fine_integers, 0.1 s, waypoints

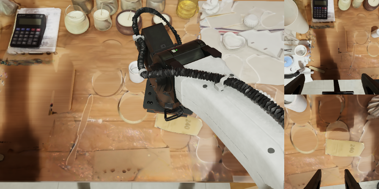R 271 -124 120, 22 -5 -97, -15 -99 2, 39. L 274 259 318, 48 -2 -88, -1 -100 1, 94. Camera 34 -65 626, 47 0 -88, 0 -100 0
27121,-12387,12001,30773,-2321,3503,3918,27352,25886,31826,30304,-87,7723,9400

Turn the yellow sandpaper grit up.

28167,-11038,6658,30558,-3829,3816,3623,27351,25885,31826,30303,-88,7723,9400
